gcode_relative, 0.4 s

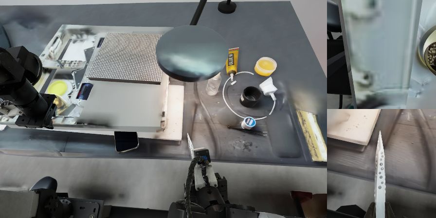R 137 -54 29, 71 17 -68, 23 -97 0, 12. L 238 395 78, -8 14 -99, 100 3 -8, 19. Camera 50 9 549, 47 8 -88, 7 -100 -5

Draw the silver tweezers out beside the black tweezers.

T1 G91 G1 X50.5 Y-64.3 Z2.1 A2.9 B-0.3 C-3.0 S0.0
T2 G91 G1 X0.0 Y0.0 Z0.0 A0.0 B0.0 C0.0 S0.0
